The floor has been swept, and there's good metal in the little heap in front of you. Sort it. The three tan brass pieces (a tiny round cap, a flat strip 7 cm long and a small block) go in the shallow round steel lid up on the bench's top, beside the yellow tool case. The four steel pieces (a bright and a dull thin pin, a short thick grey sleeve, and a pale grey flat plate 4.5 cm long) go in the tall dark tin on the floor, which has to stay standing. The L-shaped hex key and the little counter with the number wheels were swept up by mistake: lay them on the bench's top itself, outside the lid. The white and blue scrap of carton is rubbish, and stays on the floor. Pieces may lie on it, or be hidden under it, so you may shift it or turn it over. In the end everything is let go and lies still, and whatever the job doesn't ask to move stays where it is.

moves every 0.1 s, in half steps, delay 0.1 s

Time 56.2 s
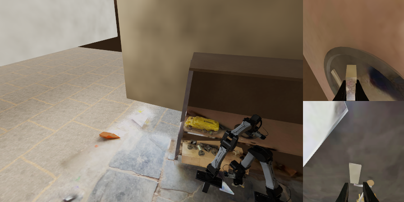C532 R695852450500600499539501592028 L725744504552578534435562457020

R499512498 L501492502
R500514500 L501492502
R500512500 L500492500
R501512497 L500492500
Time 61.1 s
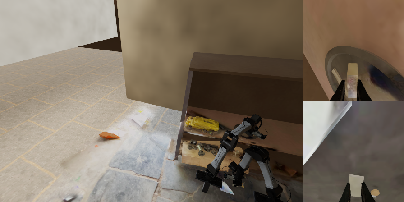C532 R695855448503600496538502593017 L725743504552578535435563457019

R551392500506506506490
R601410480504508505490
R646436458497512503490 L488476489
R657450451494512502490 L475450481
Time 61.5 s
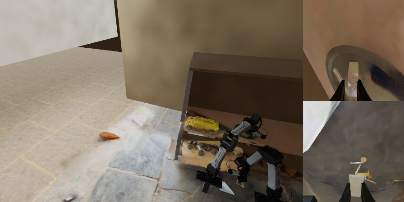C532 R705840448501600498543501590017 L725743504552578535435563458019

R654452456499512503490 L460438438499502504500
R651450455501512502490 L453440400500504506500
R651448455504512501490 L460486364499506515500
R650450451504512499490 L475528346496506520500
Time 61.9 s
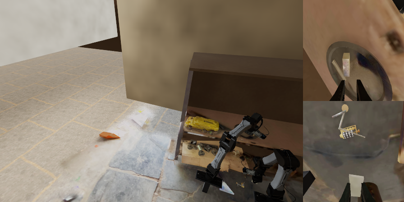C532 R732832442500600496558503581017 L718734494550580534432561459019

R644452453504508499490 L477592353492502532500
R642450464507506496490 L481630369488496540500
R631458476511502494490 L483656396490490544500
R616468475509500495490 L485664414491488543500
